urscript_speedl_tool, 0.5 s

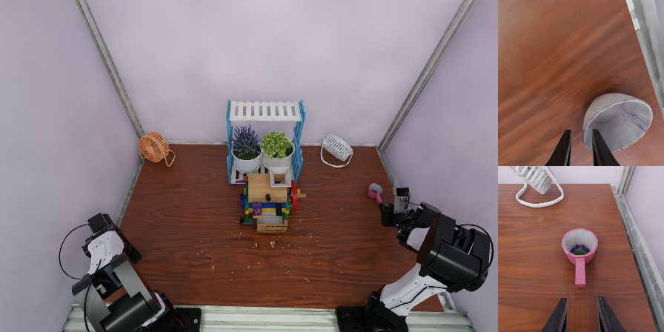R 518 829 482, -1 50 87, 100 0 1, 30. L -404 843 285, -16 98 12, -79 -20 58, 21. Camera 882, 0 77 63, 100 0 0

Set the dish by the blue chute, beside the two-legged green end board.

speedl(in_tool([0.000, 0.000, 0.000, 0.00, 0.00, 0.00]), a=5) # right
rq_move(171) # right
speedl(in_tool([-0.001, 0.000, 0.005, 0.00, 0.00, 0.00]), a=5) # left
rq_move(197) # left
